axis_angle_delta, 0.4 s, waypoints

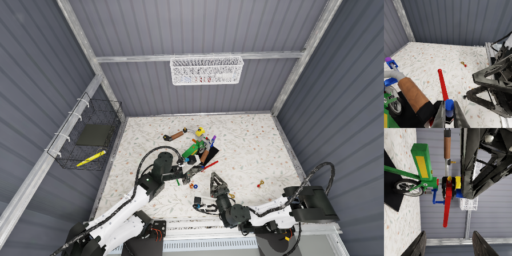R 163 -22 209, 97 25 5, -6 2 100, 56. L 195 33 237, 26 -93 -27, -97 -25 -6, 11. Camera -118 74 898, 64 -1 -77, -3 -100 -1

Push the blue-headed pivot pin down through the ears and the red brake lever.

right position: 0.0 0.1 0.0; rotation: 0.23 -0.04 -0.97 0.4; gripper: 5.6
left position: 0.1 0.0 -0.1; rotation: -0.89 -0.34 -0.31 1.1; gripper: 0.0
